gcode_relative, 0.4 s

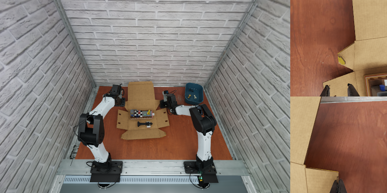R 507 -86 54, 71 38 -59, 29 -92 -25, 3. L 434 252 130, 49 -2 -87, -5 -100 0, 22. Camera -124 64 901, 63 -1 -78, 0 -100 1

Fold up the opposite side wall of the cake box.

T1 G91 G1 X-0.8 Y3.7 Z1.2 A-10.2 B-1.3 C-8.3 S0.0
T2 G91 G1 X0.0 Y0.0 Z0.0 A0.0 B0.0 C0.0 S22.2
